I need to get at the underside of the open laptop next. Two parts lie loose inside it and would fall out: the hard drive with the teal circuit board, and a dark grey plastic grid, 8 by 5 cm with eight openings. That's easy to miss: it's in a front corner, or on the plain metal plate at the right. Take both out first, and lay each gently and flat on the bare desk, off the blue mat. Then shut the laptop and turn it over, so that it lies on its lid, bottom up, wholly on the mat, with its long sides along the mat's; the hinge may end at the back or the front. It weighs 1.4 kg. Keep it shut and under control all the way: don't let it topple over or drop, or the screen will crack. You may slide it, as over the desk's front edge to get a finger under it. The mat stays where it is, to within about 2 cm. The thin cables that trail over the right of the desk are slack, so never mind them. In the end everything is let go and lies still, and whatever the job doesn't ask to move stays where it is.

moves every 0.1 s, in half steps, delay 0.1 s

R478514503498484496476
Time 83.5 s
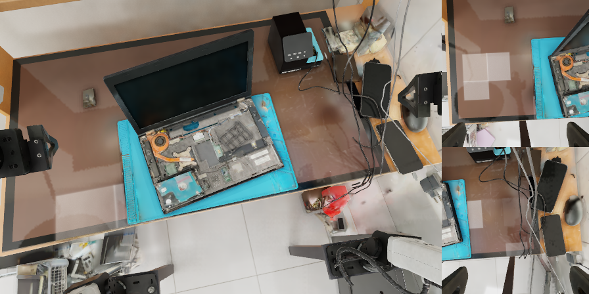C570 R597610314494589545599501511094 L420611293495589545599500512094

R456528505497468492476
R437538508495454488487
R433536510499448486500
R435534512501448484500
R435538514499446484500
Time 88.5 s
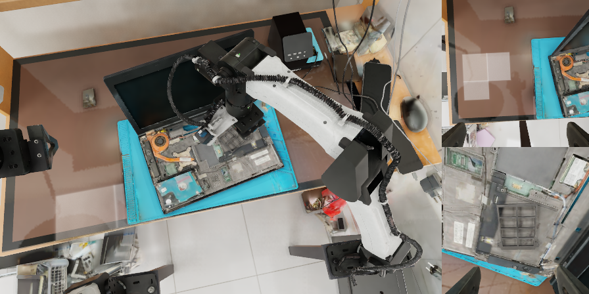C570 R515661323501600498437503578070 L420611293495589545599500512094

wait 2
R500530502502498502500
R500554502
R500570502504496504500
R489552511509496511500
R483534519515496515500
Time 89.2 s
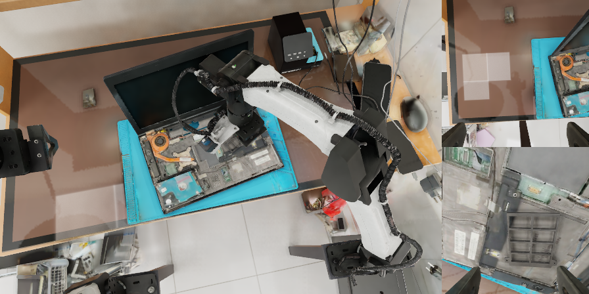C570 R517669320506600493436509577070 L420611293495589545599500512094

R479516523517498515500
R481504521515498515500
R481496521515500515500
R485496517511500513500
R487502513511500511500
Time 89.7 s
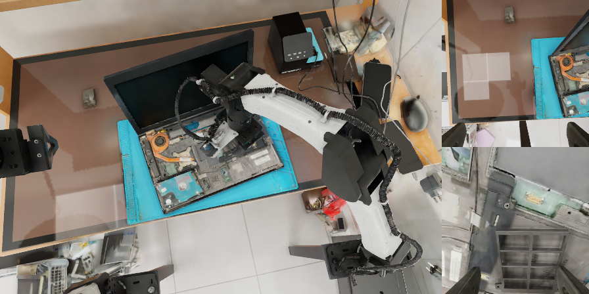C570 R517678321504600495435507576070 L420611293495589545599500512094

R489500511509500511500
R491506511509500509500
R489510511507500508500
R489512509507500508500
R489512509507500508500
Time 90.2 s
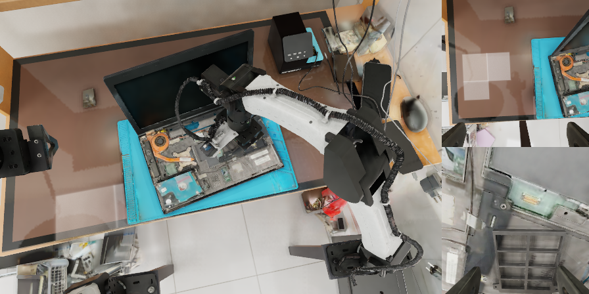C570 R516678321503600496435505576070 L420611293495589545599500512094

R491512509508500506500
R491512509508500506495
R491512509506500506495
R491512509506500506491
R494510508504500506491
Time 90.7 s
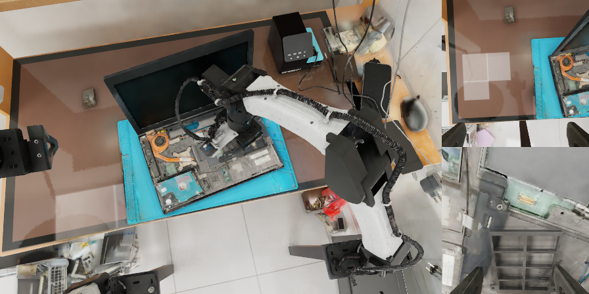C570 R516678322502600498435503576064 L420611293495589545599500512094

R496510506504500504491
R498510502502500502491
R500504502500500500491
R500502502500500502491
R498502502500500502495
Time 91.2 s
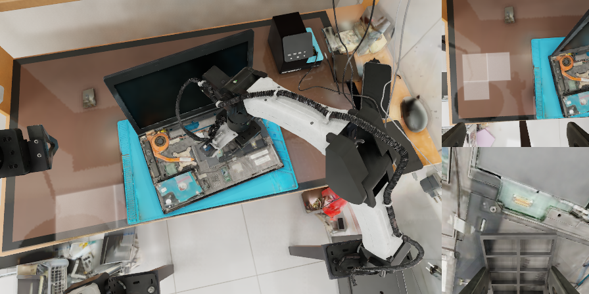C570 R516679322500600499435501576054 L420611293495589545599500512094

R498502502502500502495
R498502502502500500495
R500502502500500500506
hold
hold
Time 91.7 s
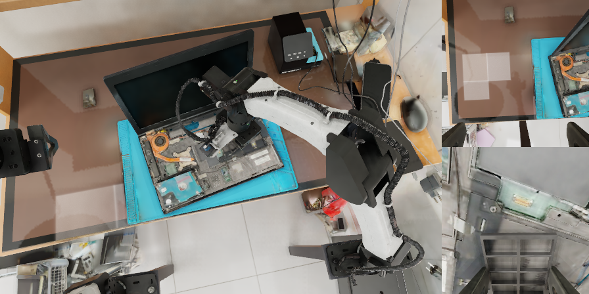C570 R516679322500600500435501576054 L420611293495589545599500512094

R500474502
R500446502
R520428495500510500500 L522520497496514504490
R545414489500520500500 L544540495490530505490
R576430475498532498500 L561552492487540509494
R596434470500544500500 L563544490489544511500
R581444479502540502500 L545524491497534512500
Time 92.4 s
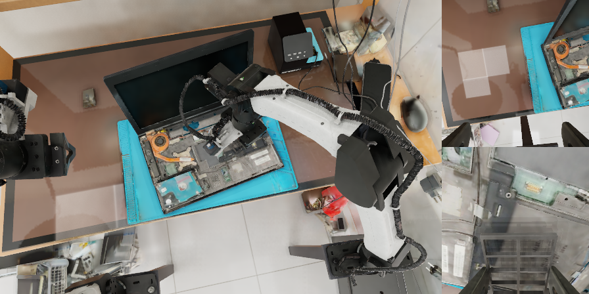C570 R521675320502600498440502580054 L428619293501593538600500499085

R571454488506542504500 L539524490497532512500
R567464492508544506500 L541530491495534514500
R559466494508540506500 L537528490495532512500
R560462498510542507500 L541530491495534512500
R562462500513544509500 L541532491495536512500
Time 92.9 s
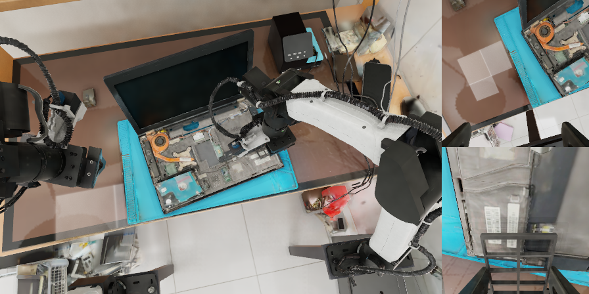C570 R538673315504600495460506591054 L438627292505595531597503477085

R556466496512540507500 L539528490495532510500
R562466496512542507500 L539530488495534512500
R562466498512544507500 L541534491493534512500
R558470498510540505500 L537534490493532512500
R562468498510542505500 L539538492491534511500
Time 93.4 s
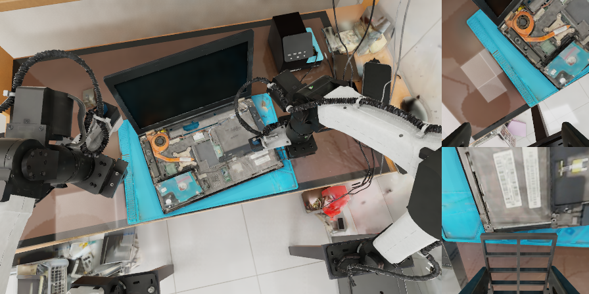C570 R551673311503600495482505598054 L447634290507597525590505456085

R566470496512544505500 L541544493489536511500
R561472494510538505500 L536542494489532511500
R563476494510540505500 L539546492487532511500
R564486496510542505500 L541546493487534511500
R558490496510538503500 L537542492489532511500
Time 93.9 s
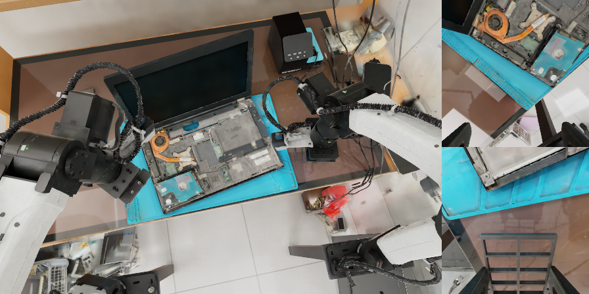C570 R565673308502600496505504600054 L456642289507598518578506438085

R540510501510530503500 L541548491487536511500
R521530509512520505500 L547552489487540513500
R511540513512514505500 L557562488483546513500
R503538518512510505500 L559566486481550515500
R496526526512508503500 L557564488483550515500
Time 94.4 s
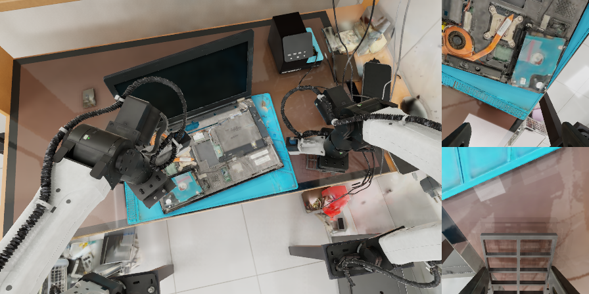C570 R573681304502600496518504598054 L468652288506600508560503420085

R495520524510508503500 L557562486483550513500
R495508520506508502500 L535542488487536511500
R497498516506508502500 L513522491494522508500
R497498512504506502524 L496504496498510506500
R499498512504506500524 L494498494498506504500
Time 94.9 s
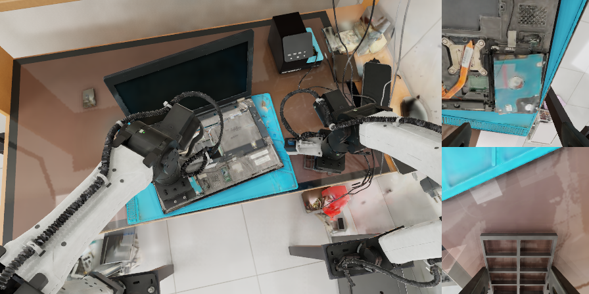C570 R573685305501600498518502598054 L477661287502600500540499409085

R499498508502506500514 L493498492498504506500
R502498504500506500500 L493498492496504506500
R500498504500506500500 L493498492496504504500
R500498504500506500500 L493498492496502504500
R500484504500506500500 L495498490
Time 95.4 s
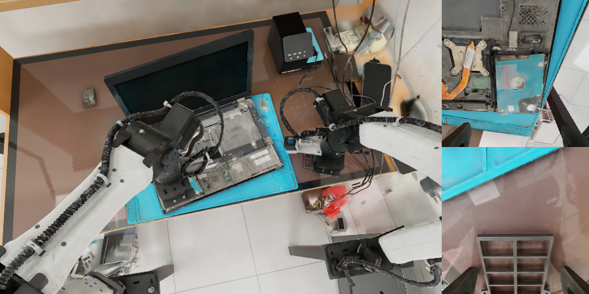C570 R572685307500600500519500598077 L477661288502600501539500408085

R500472504 L495498492
R500442504 L496498494
R500412502
R500410504
R502400498
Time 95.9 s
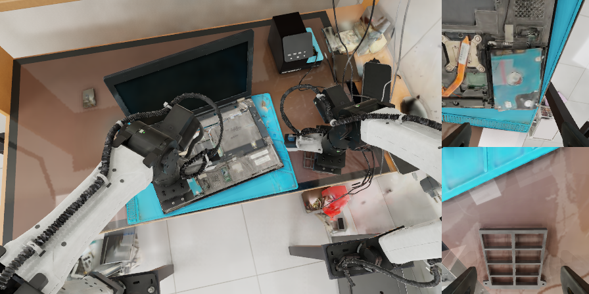C570 R572681308500600500519500598077 L476661287500600499538499408085

R505404490 L502498502
R505404488 L502498502
R505422488 L502500502
R505430486
R505434486
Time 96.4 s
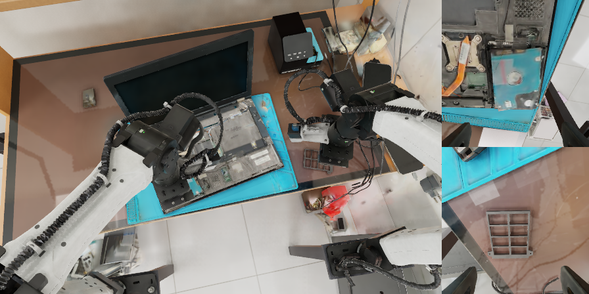C570 R572669309500600500519499598077 L476661287500600499538499408085

R505432490
R502434492
R505438490
R505442490
R504442492
